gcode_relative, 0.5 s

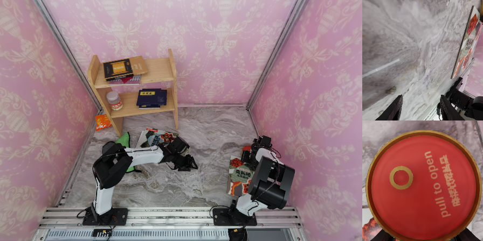R 280 -449 26, 31 -12 -94, -35 -94 0, 63. L 227 -116 44, -13 -68 -72, -9 -72 69, 52. Camera -123 -57 885, 64 0 -77, 0 -100 0

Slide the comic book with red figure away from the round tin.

T1 G91 G1 X13.0 Y-5.2 Z-2.3 A0.0 B0.8 C0.1 S63.2
T2 G91 G1 X0.0 Y0.0 Z0.0 A0.0 B0.0 C0.0 S52.5
